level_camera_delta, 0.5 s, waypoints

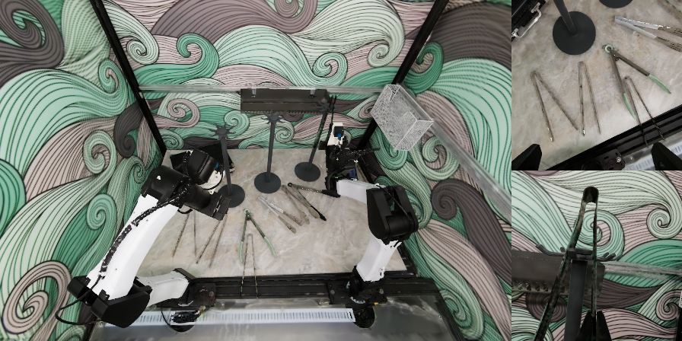R 313 516 680, 5 -39 92, 99 -12 -10, 3. L -130 567 344, 15 92 37, 92 0 -40, 94. Camera 865, 1 76 65, 100 -1 0

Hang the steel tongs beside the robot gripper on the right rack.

R497551503505499497497 L500500500500500500500
